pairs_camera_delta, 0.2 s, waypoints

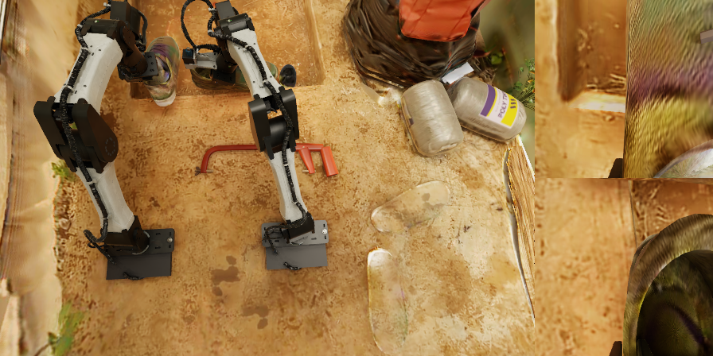R -159 -300 838, -47 19 86, 1 -98 21, 10. L -367 -307 831, -13 2 99, 98 -17 13, 11. Camera 853, 3 -25 -97

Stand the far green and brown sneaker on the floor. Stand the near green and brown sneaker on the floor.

R: position x=+6 y=+31 z=-54 rotation rx=-0.3 ry=-1.7 rz=+0.8 grip=-10 | L: position x=-11 y=+15 z=-48 rotation rx=+9.5 ry=-0.5 rz=+0.3 grip=-11
